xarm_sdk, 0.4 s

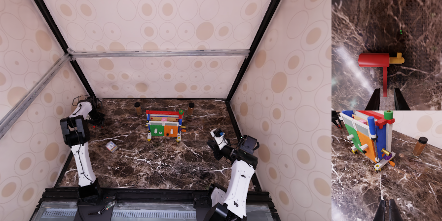R 233 -289 200, 68 54 -50, 62 -78 0, 5. L 457 427 24, 3 4 -100, 92 -39 2, 22. Camera -121 -72 885, 64 2 -77, 2 -100 -1
right.set_servo_cartesian([232.5, -289.0, 200.3, -180.0, -60.2, 38.4])
right.set_gripper_position(41)
left.set_servo_cartesian([456.6, 427.0, 23.9, 179.0, -2.8, 67.4])
left.set_gripper_position(201)

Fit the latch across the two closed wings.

right.set_servo_cartesian([232.5, -288.9, 200.3, -180.0, -60.2, 38.5])
right.set_gripper_position(29)
left.set_servo_cartesian([454.7, 428.5, 20.1, 179.7, -2.7, 67.2])
left.set_gripper_position(207)
